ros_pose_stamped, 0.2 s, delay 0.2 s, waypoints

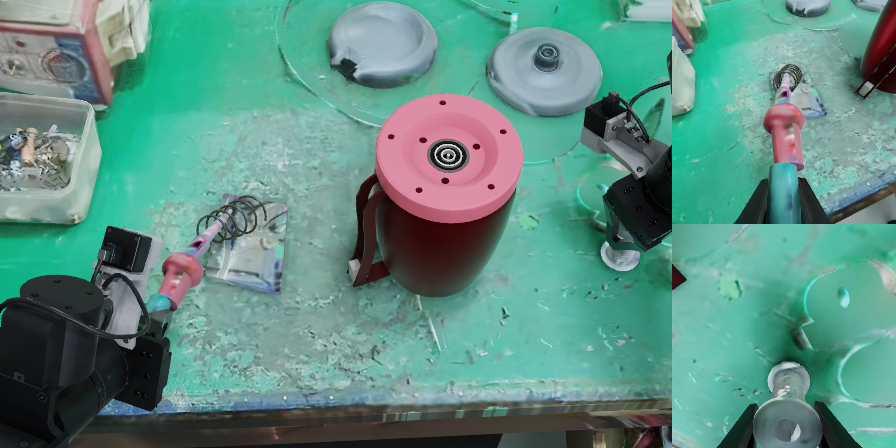R 501 -289 59, 13 15 -98, 54 -84 -6, 41. L 365 183 122, 75 -25 -61, -32 -95 -1, 21. Camera -2 3 855, 54 2 -84, 1 -100 -1
right_pose: {position: {x: 0.5015, y: -0.2888, z: 0.0593}, orientation: {x: -0.956, y: -0.275, z: -0.084, w: 0.053}}
right_gripper: {position: 0.0415}
left_pose: {position: {x: 0.3650, y: 0.1831, z: 0.1216}, orientation: {x: 0.884, y: -0.149, z: 0.438, w: 0.067}}
left_gripper: {position: 0.0208}

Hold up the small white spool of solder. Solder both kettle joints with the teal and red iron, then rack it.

right_pose: {position: {x: 0.4982, y: -0.2889, z: 0.0525}, orientation: {x: -0.956, y: -0.277, z: -0.080, w: 0.054}}
right_gripper: {position: 0.0000}
left_pose: {position: {x: 0.3789, y: 0.1758, z: 0.1151}, orientation: {x: 0.875, y: -0.151, z: 0.455, w: 0.073}}
left_gripper: {position: 0.0000}
